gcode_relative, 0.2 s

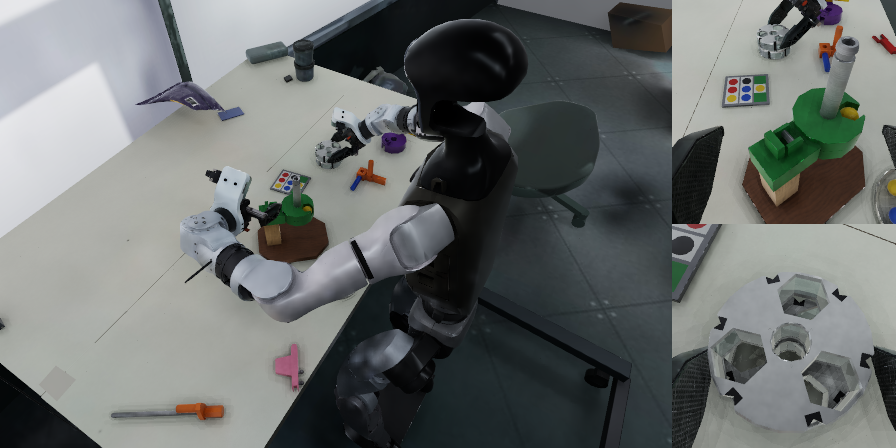R 384 -253 36, 68 35 -64, 46 -89 0, 72. L 323 91 200, 9 -92 -39, -100 -10 0, 79. Camera -109 506 825, 34 -54 -77, -84 -53 0

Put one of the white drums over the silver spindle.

T1 G91 G1 X0.0 Y0.0 Z0.0 A-0.3 B-0.2 C0.2 S57.2
T2 G91 G1 X0.0 Y0.0 Z0.0 A0.0 B0.0 C0.0 S79.7
